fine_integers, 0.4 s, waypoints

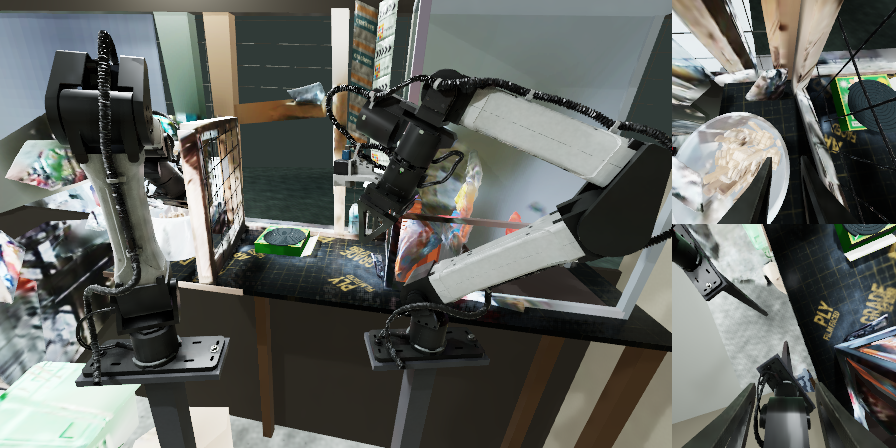R 70 -129 200, 21 30 -93, 82 -57 0, 60. L 386 276 137, 65 -21 -73, -30 -95 1, 30. Camera -415 -2 407, 92 -12 -37, -11 -99 5
6970,-12887,20026,-25924,-13506,-4923,5968,38551,27613,13683,27834,-4212,10913,2987

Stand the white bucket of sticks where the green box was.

6954,-12905,20018,-25930,-13507,-4907,6002,38475,27632,11827,27807,-4231,11053,3048
